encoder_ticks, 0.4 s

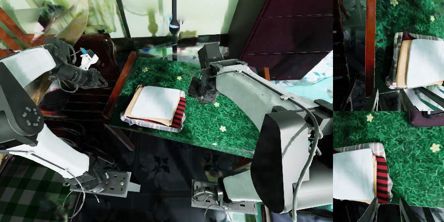R joints 15 90 62 -39 -5 29, 343 -113 178, 35 19 -92, -18 -95 -26, 33. L joints 22 99 73 -49 26 19, 368 289 184, 37 -32 -87, -7 -95 31, 33. Camera -17 -60 686, 48 10 -87, 11 -99 -5
2215,3072,2755,1600,1989,2374,33,2294,3180,2876,1495,2340,2262,33

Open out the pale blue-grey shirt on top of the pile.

2209,3065,2774,1632,2015,2347,34,2281,3161,2881,1476,2326,2297,34
